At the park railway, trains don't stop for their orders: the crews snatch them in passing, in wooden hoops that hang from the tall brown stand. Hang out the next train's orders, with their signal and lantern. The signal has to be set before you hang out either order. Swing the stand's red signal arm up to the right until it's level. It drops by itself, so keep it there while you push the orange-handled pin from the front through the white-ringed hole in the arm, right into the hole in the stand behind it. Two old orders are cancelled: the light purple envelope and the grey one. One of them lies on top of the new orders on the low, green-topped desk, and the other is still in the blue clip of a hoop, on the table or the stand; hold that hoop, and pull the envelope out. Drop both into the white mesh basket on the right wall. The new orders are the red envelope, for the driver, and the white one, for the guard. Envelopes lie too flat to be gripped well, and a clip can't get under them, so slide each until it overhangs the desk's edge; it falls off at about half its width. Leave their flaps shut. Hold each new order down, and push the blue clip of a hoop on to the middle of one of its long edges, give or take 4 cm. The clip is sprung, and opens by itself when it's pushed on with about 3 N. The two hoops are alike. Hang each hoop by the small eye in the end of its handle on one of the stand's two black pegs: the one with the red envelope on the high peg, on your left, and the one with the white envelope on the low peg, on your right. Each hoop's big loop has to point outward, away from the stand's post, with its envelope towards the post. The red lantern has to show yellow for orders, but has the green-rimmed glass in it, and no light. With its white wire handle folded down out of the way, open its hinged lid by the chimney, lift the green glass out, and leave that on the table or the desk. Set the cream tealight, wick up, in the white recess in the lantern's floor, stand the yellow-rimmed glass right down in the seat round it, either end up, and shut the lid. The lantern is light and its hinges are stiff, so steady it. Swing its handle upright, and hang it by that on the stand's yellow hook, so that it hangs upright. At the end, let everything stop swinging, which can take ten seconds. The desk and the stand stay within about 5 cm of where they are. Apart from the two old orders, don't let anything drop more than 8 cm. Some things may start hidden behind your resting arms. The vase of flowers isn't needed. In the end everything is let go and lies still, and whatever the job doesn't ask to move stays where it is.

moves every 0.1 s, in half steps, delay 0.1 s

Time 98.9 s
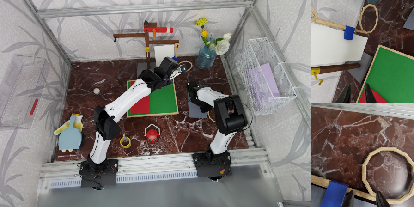C563 R577735364564576515523500403032 L509680387516567572540563433021

hold
R514512505
R528526508
R530530508500500500500
R525530512
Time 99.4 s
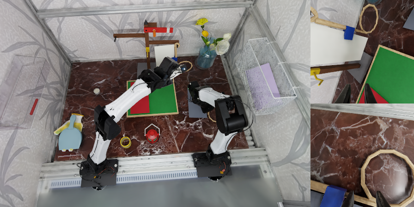C563 R580736364564576514521501402032 L509680387516567572540563433021

R517530515
R515532513500496498500
R513532511
R513530509
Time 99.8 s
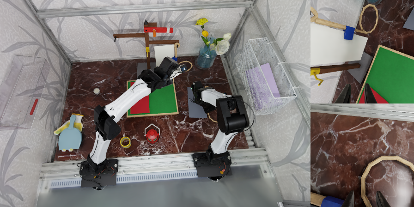C563 R583738365564576515521502402032 L509680387516567572540563433021

R512530507
R508532507
R506534504
R504532504
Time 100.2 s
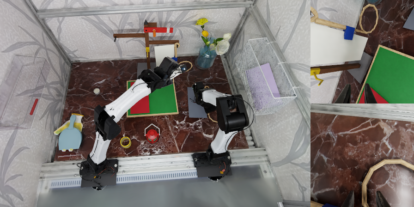C563 R585741366564575516521503402032 L509680387516567572540563433021

R504524502
R502520502
R502518500
R502518500
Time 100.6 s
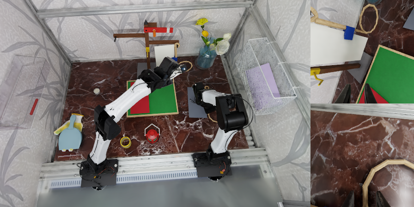C563 R585742367564575516521503402032 L509680387516567572540563433021

R502518500
R502514498
R500508500
hold
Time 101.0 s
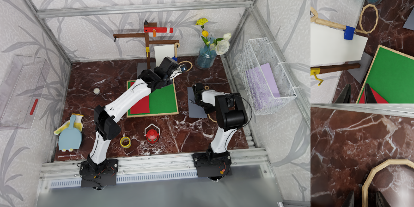C563 R585744366564575515522501403032 L509680387516567572540563433021

hold
hold
hold
hold
R500500500500500500468
